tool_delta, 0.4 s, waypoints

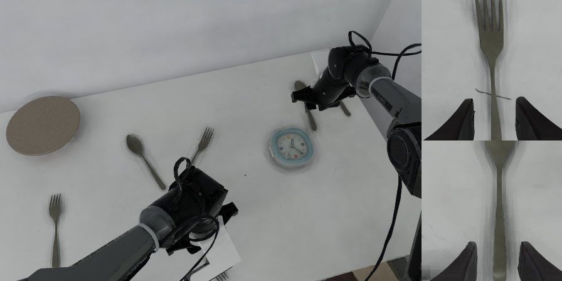R 256 711 539, -3 97 25, 99 0 10, 27. L -17 695 206, 0 100 0, -85 0 -53, 27. Camera 770, 0 85 53, 100 0 0

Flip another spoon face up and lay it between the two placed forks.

R488503545500500499499 L500500500500500500499
